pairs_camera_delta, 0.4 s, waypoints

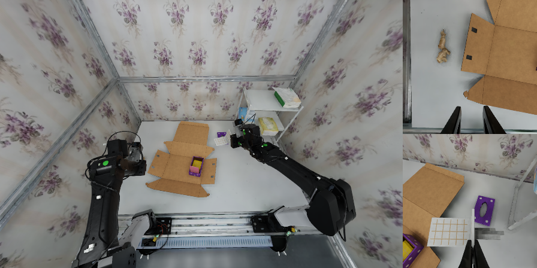R 180 15 744, -31 -23 92, 94 -21 27, 3. L -295 168 622, -2 26 96, 100 -1 2, 26. Camera 788, 1 -64 -77

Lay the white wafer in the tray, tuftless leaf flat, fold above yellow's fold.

R: position x=-60 y=-22 z=-45 rotation rx=+11.1 ry=-15.3 rz=-15.4 grip=-3 | L: position x=+0 y=+0 z=+0 rotation rx=+0.1 ry=+0.3 rz=-0.2 grip=+1
